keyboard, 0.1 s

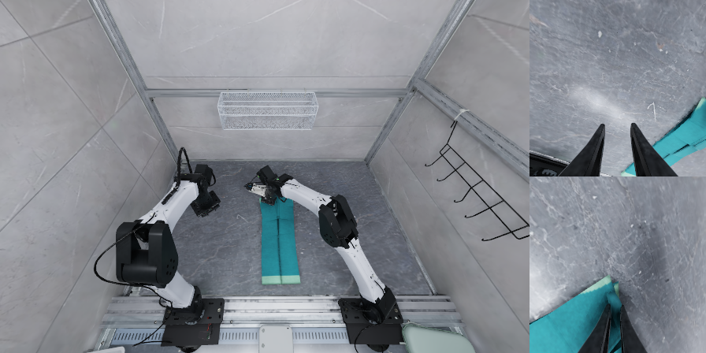R 12 768 509, -19 91 38, 30 -31 90, 12. L -227 688 383, -1 99 14, 79 -8 61, 33. Camera 799, 0 77 64, 100 0 0

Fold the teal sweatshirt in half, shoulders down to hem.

R> d5 r17 s7 l2 x12
